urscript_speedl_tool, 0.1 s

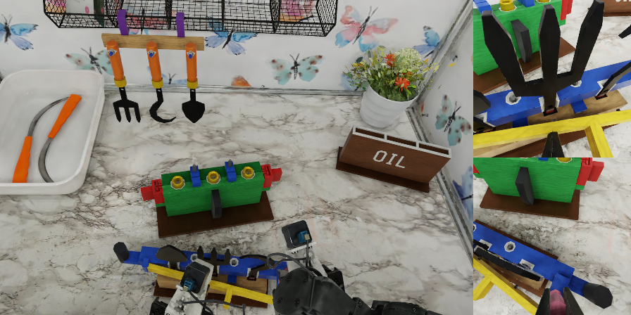R 116 569 190, -24 71 66, 94 0 34, 14. L -18 619 174, 35 49 80, 92 0 -40, 0. Camera 698, 5 80 60, 100 -6 0

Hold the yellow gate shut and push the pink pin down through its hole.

speedl(in_tool([0.003, 0.002, -0.004, 0.00, 0.00, 0.00]), a=5) # right
rq_move(255) # right
speedl(in_tool([0.004, -0.015, 0.011, 0.08, 0.01, -0.02]), a=5) # left
rq_move(255) # left
